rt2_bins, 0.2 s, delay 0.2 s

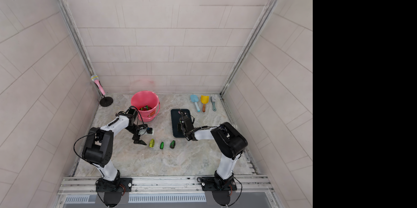R 405 -144 21, 75 4 -66, -6 100 -1, 27. L 256 122 86, -14 -64 -76, 97 -25 3, 86. Camera -127 66 892, 65 -1 -76, -1 -100 0

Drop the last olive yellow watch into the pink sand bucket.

0 128 128 128 128 128 128 181 127 120 116 129 131 126 18
